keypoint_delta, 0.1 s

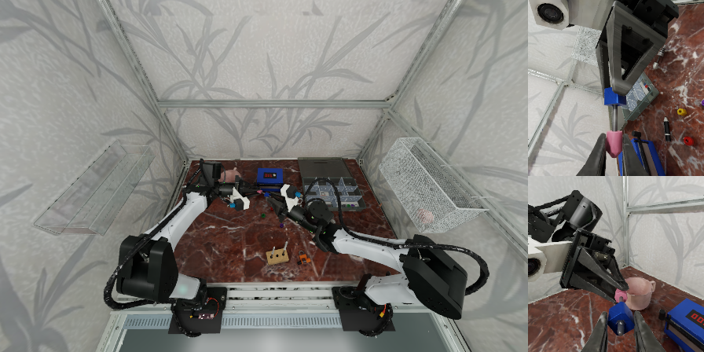R 18 535 339, -81 -6 58, 58 5 81, 21. L -30 542 368, 97 21 8, -15 87 -46, 13. Camera 798, -1 77 63, 100 1 0

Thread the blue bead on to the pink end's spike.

R491502505512501517487499482 L500500500502488506498512494
